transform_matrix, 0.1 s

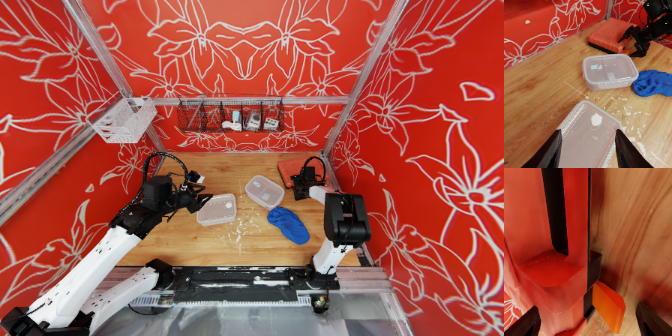R 431 -298 37, 57 11 -82, -80 -18 -58, 85. L 269 134 249, 61 -62 -50, -71 -70 0, 52. Camera -61 -56 790, 65 0 -76, 0 -100 -1
right matrix: 0.205 -0.797 0.569 0.431 -0.979 -0.175 0.107 -0.298 0.015 -0.578 -0.816 0.037; gripper: 0.085
left matrix: 0.348 -0.713 0.609 0.269 -0.359 -0.701 -0.616 0.134 0.866 -0.005 -0.500 0.249; gripper: 0.052

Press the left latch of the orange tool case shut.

right matrix: 0.211 -0.777 0.594 0.432 -0.977 -0.172 0.123 -0.297 0.007 -0.606 -0.795 0.033; gripper: 0.074
left matrix: 0.348 -0.712 0.609 0.269 -0.360 -0.702 -0.615 0.134 0.866 -0.005 -0.501 0.249
